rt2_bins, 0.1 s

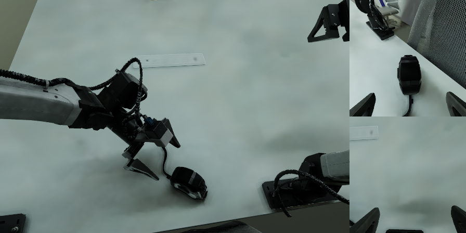R 278 -443 301, 44 2 -90, 2 -100 -2, 94. L 98 -37 99, -57 -70 -42, -78 63 0, 94. Camera -90 1 566, 55 -14 -83, -14 -99 7

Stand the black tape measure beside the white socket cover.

0 128 128 128 128 128 128 0 123 123 122 128 128 130 3
